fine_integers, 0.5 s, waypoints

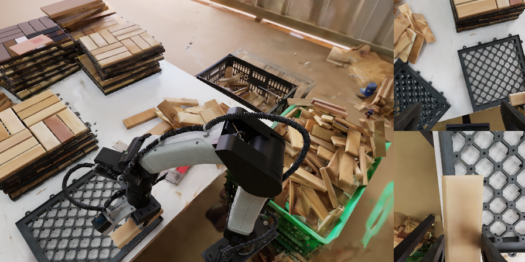R 187 -21 71, -8 26 -96, 99 17 -4, 43. L 275 266 303, 45 -3 -89, -2 -100 2, 94. Camera -124 -1 727, 55 -37 -74, -55 -83 0
18676,-2132,7069,-18765,-22130,-2168,4259,27464,26561,30335,30295,-202,7172,9400

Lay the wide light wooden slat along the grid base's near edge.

18632,-1587,6507,-17757,-22720,-2570,2898,27458,26554,30340,30291,-202,7172,9400
